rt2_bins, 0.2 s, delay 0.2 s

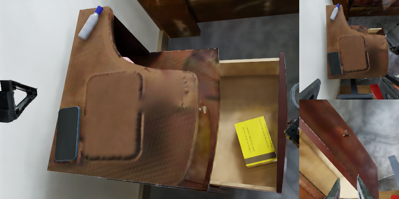R 336 -200 221, 19 30 -93, -62 -70 -35, 25. L 278 262 796, 47 -2 -88, -4 -100 1, 92. Camera 148 -200 1196, 26 41 -87, 12 -91 -39

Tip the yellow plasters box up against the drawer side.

0 124 159 124 109 116 159 235 128 128 128 128 128 128 0
